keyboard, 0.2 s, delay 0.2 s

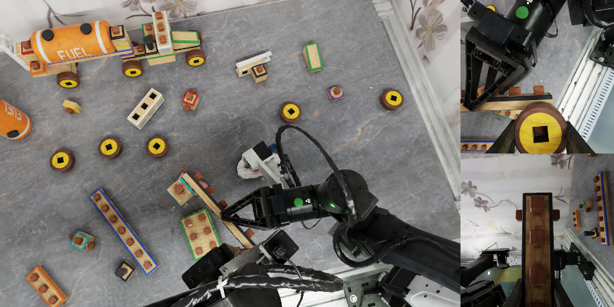R -2 550 44, -99 1 -16, 1 100 -1, 31. L 22 513 -35, 38 87 32, 63 0 -77, 51. Camera 759, 0 96 27, 100 0 0

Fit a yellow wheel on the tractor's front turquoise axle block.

R> r1 x31 L> x41
